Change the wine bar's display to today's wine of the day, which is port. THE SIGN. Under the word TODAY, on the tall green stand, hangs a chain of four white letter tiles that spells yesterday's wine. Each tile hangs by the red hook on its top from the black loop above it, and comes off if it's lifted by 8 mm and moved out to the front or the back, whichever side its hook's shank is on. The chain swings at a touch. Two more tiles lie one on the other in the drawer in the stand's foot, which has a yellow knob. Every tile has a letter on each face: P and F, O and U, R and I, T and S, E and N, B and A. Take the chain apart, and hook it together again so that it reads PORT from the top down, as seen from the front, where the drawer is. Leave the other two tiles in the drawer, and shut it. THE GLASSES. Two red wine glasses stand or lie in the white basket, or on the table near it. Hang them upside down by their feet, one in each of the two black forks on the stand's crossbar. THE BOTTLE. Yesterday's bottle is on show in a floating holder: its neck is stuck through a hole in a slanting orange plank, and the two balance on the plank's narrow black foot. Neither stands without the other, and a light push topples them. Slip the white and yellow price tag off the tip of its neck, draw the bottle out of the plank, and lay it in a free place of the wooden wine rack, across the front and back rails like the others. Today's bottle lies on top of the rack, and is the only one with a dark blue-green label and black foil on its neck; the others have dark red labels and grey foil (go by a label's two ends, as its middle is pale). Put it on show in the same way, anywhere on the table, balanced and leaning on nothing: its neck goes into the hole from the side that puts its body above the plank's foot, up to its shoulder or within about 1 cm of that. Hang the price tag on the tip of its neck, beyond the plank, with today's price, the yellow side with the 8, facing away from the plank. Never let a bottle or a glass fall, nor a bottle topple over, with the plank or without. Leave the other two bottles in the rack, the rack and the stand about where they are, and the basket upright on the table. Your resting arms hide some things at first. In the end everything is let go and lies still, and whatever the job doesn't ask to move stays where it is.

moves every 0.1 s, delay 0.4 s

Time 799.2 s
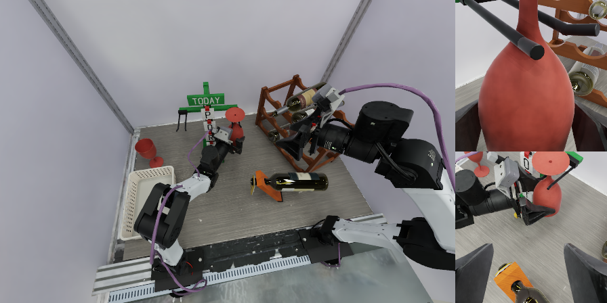C557 R541594326426527562564499577069 L511647371549486586587501451079

L500515505497501501490
L500515505497501501490
L501514505
L501509503
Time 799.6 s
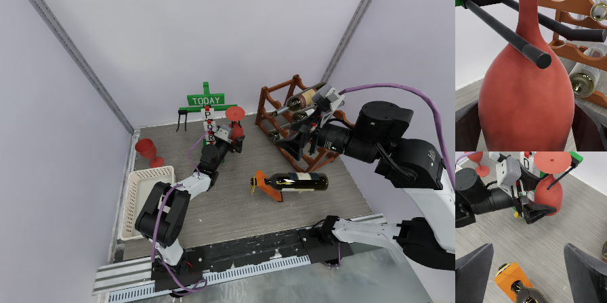C557 R541594326426527562564499577069 L511647371549486586587501451079

L502502501
L501497500
L500497500
L500498499
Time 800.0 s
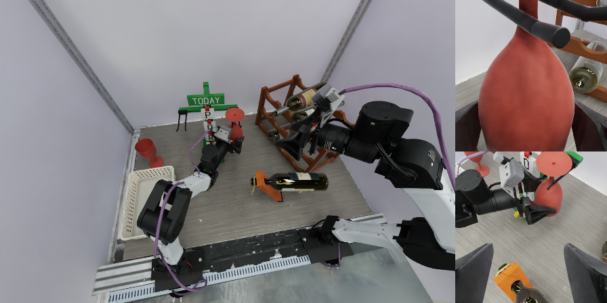C557 R541594326426527562564499577069 L510652373549490586587501450079

hold
L499504499
L499509499
L499508499
